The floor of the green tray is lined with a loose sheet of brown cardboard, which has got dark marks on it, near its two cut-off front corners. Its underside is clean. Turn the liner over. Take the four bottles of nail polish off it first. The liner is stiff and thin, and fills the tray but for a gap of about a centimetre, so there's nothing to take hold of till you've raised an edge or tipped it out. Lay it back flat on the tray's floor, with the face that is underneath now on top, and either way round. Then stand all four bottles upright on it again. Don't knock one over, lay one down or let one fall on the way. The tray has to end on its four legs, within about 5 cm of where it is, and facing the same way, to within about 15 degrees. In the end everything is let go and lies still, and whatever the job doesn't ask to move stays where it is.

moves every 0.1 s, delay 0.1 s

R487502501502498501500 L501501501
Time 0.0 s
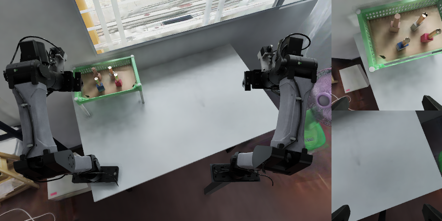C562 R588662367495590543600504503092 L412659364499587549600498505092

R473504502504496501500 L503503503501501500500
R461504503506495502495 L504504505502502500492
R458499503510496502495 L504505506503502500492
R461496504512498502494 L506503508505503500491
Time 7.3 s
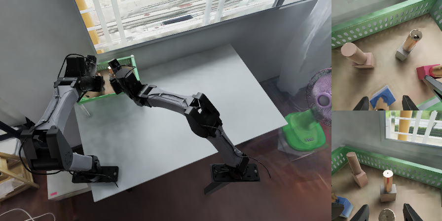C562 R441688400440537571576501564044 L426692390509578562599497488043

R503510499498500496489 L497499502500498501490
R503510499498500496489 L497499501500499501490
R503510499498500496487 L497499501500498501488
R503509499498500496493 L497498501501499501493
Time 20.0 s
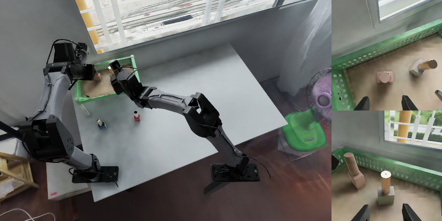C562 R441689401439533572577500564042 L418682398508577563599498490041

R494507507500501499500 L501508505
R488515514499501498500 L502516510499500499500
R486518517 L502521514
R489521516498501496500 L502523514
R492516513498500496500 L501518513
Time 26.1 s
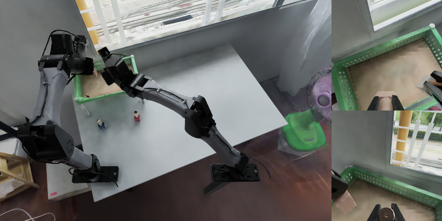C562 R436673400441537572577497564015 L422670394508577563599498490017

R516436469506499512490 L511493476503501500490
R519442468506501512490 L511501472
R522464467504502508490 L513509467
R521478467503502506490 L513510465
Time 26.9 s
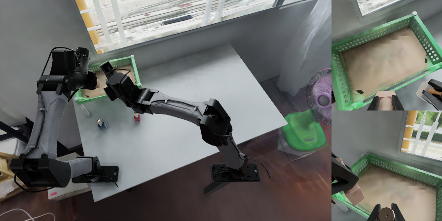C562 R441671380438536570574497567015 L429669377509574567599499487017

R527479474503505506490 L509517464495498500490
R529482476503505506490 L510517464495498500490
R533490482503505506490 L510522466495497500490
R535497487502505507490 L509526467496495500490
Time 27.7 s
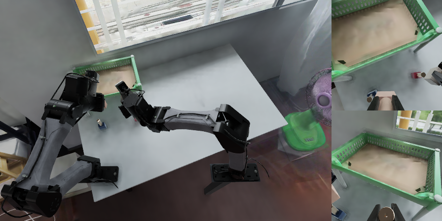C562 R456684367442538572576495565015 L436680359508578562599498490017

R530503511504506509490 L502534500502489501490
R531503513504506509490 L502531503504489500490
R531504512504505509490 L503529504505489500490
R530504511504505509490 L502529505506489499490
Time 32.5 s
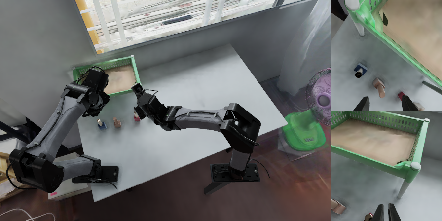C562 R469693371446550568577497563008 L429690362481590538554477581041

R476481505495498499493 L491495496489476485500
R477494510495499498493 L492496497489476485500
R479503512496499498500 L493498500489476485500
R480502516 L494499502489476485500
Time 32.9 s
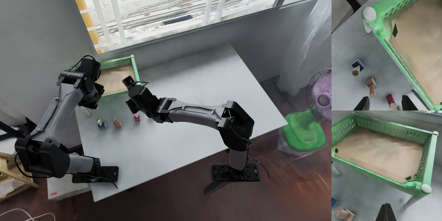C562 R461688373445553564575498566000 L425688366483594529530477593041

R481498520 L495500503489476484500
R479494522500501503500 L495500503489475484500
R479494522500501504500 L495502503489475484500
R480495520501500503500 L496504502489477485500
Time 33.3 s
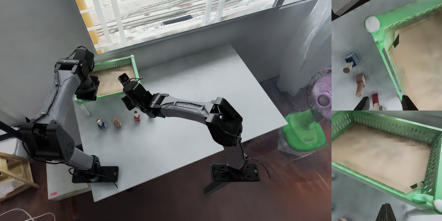C562 R455692380446556563575499566000 L420689374490598519501481598042

R485494514 L499504497490482487500
R488493511 L502507493492488490500
R490491508501500503500 L503507491493493492500
R490489508501500503500 L503509491494495493500
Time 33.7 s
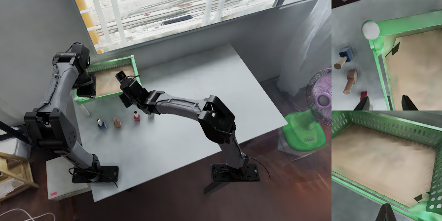C562 R452695383446556563575499566000 L418691376494599514487485598041

R491490508501500503500 L502511492494496494500
R492490508501500503500 L502513493494497494500
R492491507501500503500 L502514495494497494500
R492491507502501503500 L502514496494497495500
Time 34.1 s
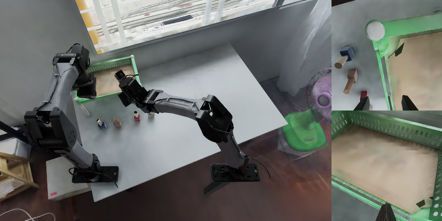C562 R451696385446556562575499566000 L418693376495599513485487598042

R492490507502501503500 L502513496495497495500
R493489506502501503500 L502510494495498495500
R494487505502501503500 L502507493495498495500
R494487505502501503500 L502506492495498495500
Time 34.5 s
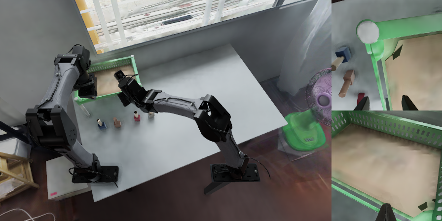C562 R450697385446557562575499566000 L418695377495599513484487598042

R495487505502501503500 L503506491495498495500
R496489504502501503500 L503506491495498495500
R499494502 L503505491495498495500
R500496502 L502504492495499496500
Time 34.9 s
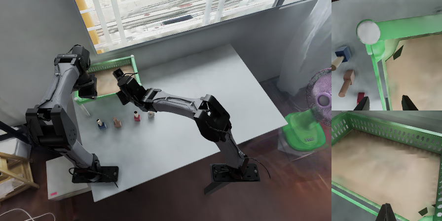C562 R449694386445555563575500566000 L418696377497599512483487598042

R500497502 L502503492496499498500
R500496502 L502502492496500499500
R500497502 L501501493497500499500
R500497502 L501500494
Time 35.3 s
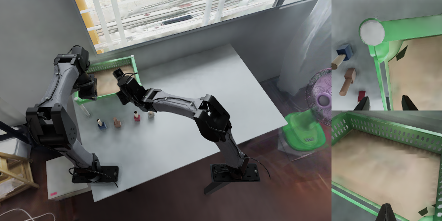C562 R449694386445555563575500566000 L418697377499599510481490598042

R500497502 L501500496
R500497502 L500500498
R500497502
R499497501
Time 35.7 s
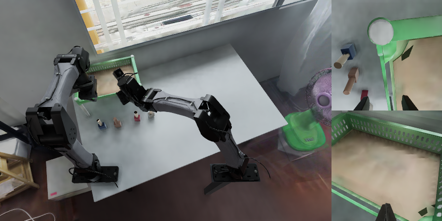C562 R449694386445555563575500566000 L419697375500600508481492598042

R499498501
R499498500
hold
hold
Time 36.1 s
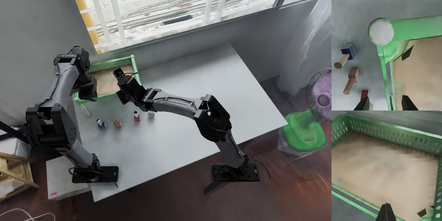C562 R449694387445554564576500565000 L419697375500600508481492598042

hold
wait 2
L498507500
L496515499
L496519500
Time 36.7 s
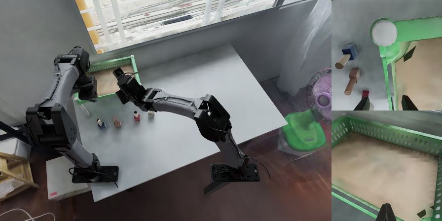C562 R449693387445554564576500565000 L418699374500600506481494598042

L497516507504500501500
L498508512506500501494
L499503513507500501494
L499500512506500501480
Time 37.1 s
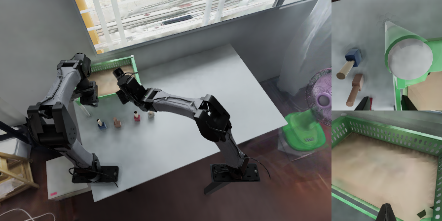C562 R449693387445554564576500565000 L418705372500600503480497598038

L500500510505501501483
L500501509504501501485
L500504507503501501494
L500506505503501501500
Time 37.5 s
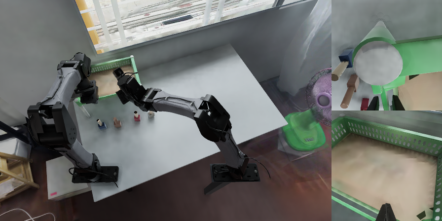C562 R449693387445554564576500565000 L418705374500600506480494598017

L500508504
L500506505
L501507505
L501507505502500501540
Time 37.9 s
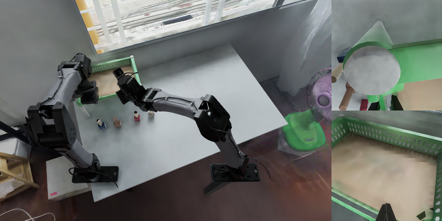C562 R449693387445554564576500565000 L418706374500600507480493598015

L500507505502500501540
L500507506502501501535
L499506508503501501514
L500506510503501501508
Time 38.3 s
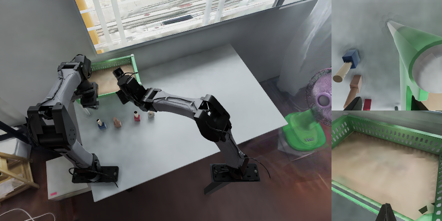C562 R449693387445554564576500565000 L418706372500600504480496598063

L499506513505501502500
L499506513504501502500
L499506513505501502500
R499502500 L497505513505501502500
R498503501499499499500 L496505513504500502500
R498503501 L496503513504501502500
R499503500 L496502513505501502500
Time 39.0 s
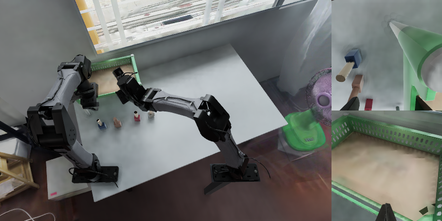C562 R448693387445553564576500565000 L418706371500600504480496598067

R501503498 L497500513505501502500
R501504498 L497499513505501502500
R501504498 L497497513505501502500
R501504498 L497495513506501502500
R501504498 L496493513506501502500
R500503498 L496491514507501502500
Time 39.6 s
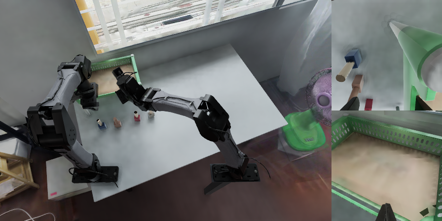C562 R448693387445554564576500565000 L418706371500600504480496598067

R500502499 L496486515508501502500
L496482515509501502500
L496476516510501503500
L496470517511501503500
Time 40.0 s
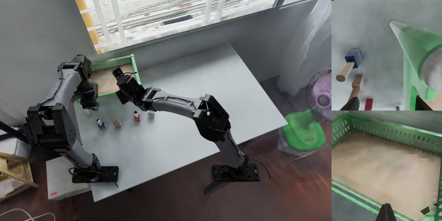C562 R448694387445554563575500566000 L418706371500600504480497598067

L495464518512501503500
L495462519513501503500
R500502503 L494461521513501504500
R499505505 L494461521514501504500
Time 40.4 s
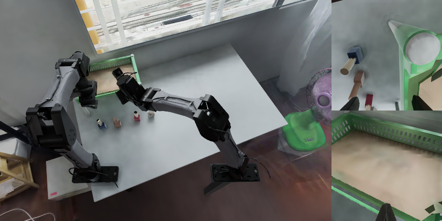C562 R448694387444555563575500566000 L418701372500600504480496598067

R498507509 L493463522514501504500
R497507513 L493465522514501504500
R496503515 L492467522513501504500
R495500515 L492469522513501504500
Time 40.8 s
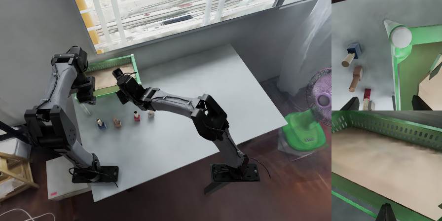C562 R448697389445556562575500566000 L418694373500600507480493598067

R495499513 L492474521512501504500
R496498511 L492478520511501504500
R498497509 L493482518510501504500
R499496508 L493485517509501504500
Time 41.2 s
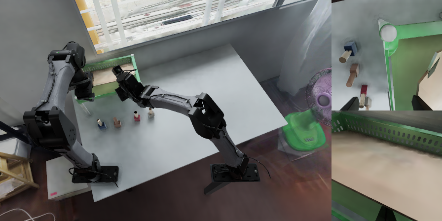C562 R446697393445555563575501566000 L417690375500599511480489597067

R499496508 L493487516508501504500
R499496507 L493487516508501504500
R499496508 L494487515508501504473
R499495509 L494489513508501504473
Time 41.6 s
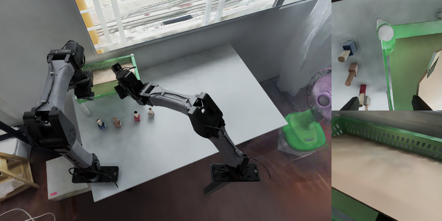C562 R446695395444554563575501566000 L417689376500599512480488597061

R500496508 L498485505514501505485
R501499505 L502479497520500506500
R502501503 L506475497526500507500
R501502502 L507471503530499508500
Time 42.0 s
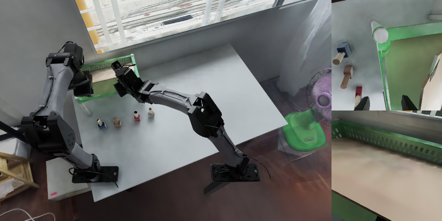C562 R445694396444554563575501566000 L417687375497598521480479596041

R501501502 L509475514531499508500
R501501502 L509481519531498507500
R501500502 L508485522531497507500
R501500502 L508483524533496507500
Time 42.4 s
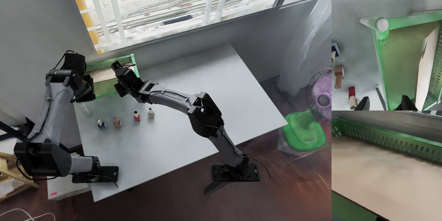C562 R445695396444555563575501566000 L420683373492590542483457589041

L509484526534496507500
L509484528536495506500
L508484528535495506500
L507480527533494505500
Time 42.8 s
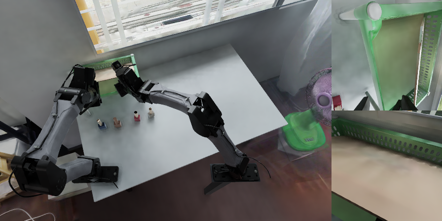C562 R446695397445555563575500566000 L424686375487578561486438577041

L506476526531494503500
L503473522526495501500
L502474519524496501500
L504476517524496501500
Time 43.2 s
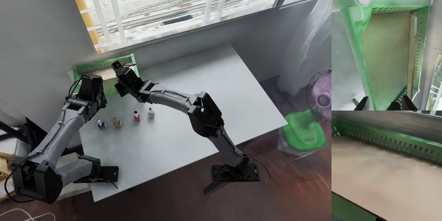C562 R446695397445555563575500566000 L425687379482566573487425564041

L507480515524497502500
L508481514524497501500
L504476513521497500500
L502472511518497499500
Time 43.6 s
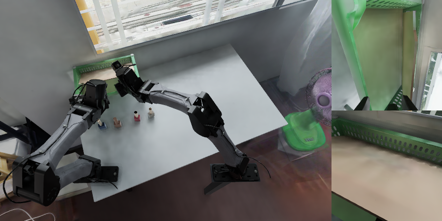C562 R446695397445555563575500566000 L427688380479557580489418556041

L501471510515498498500
L502475507513499498500
L503478506511499498500
L503479505511499498500
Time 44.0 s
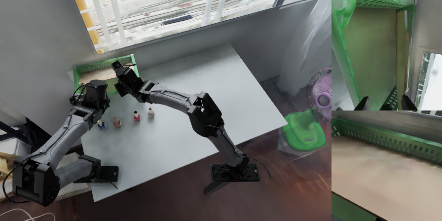C562 R446695397445555563575500566000 L427686382478552583488415551041

L502482504509499498500
L502488503506500499500
L501495502503500499500
hold
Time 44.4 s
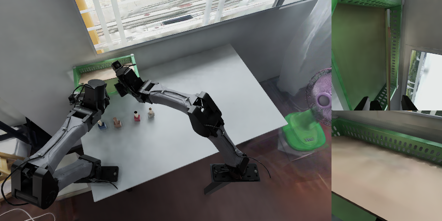C562 R446695397445555563575500566000 L427681383478546586486411544041

hold
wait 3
L500503508498499500500
L499505516496499499500
R500497499 L497508523497499499500
